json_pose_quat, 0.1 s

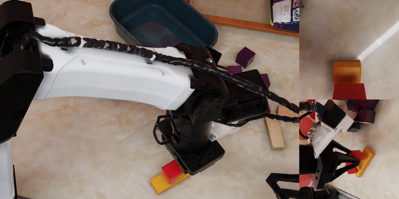R 110 -130 154, 51 71 -49, -6 -53 -84, 44. L 166 12 57, 0 -2 -100, -70 -71 1, 27. Camera -128 10 699, 53 13 -84, 24 -97 0
{"right": {"position": [0.110, -0.130, 0.154], "rotation": [0.458, -0.848, 0.155, -0.219], "gripper": 0.044}, "left": {"position": [0.166, 0.012, 0.057], "rotation": [0.009, 0.926, -0.378, 0.006], "gripper": 0.027}}

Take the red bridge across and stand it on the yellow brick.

{"right": {"position": [0.110, -0.128, 0.163], "rotation": [0.470, -0.842, 0.149, -0.221]}, "left": {"position": [0.165, 0.016, 0.053], "rotation": [-0.002, 0.924, -0.382, -0.002], "gripper": 0.016}}
